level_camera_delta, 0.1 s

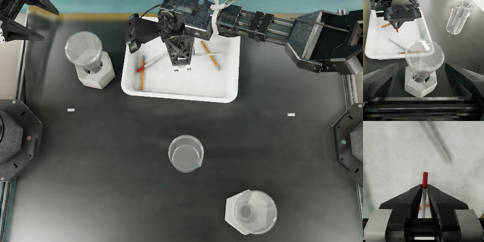R -1 772 391, 10 99 -1, -6 1 100, 5. L -298 623 391, 90 32 -29, -26 -13 -96, 67. Camera 813, -1 96 26, 100 1 0

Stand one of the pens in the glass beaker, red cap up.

R496434466496495516495 L520442495502481527482
